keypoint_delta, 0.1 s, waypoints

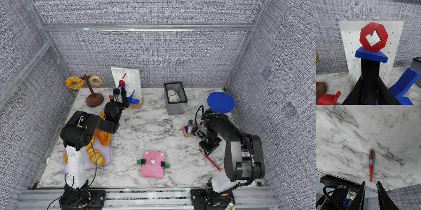R 272 819 338, 10 97 -20, 79 5 62, 26. L -212 712 672, 14 -7 99, 99 -1 -14, 25. Camera 878, 0 78 63, 100 0 0

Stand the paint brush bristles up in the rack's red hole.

R502500499494501499501501505 L501488499477477501527476494
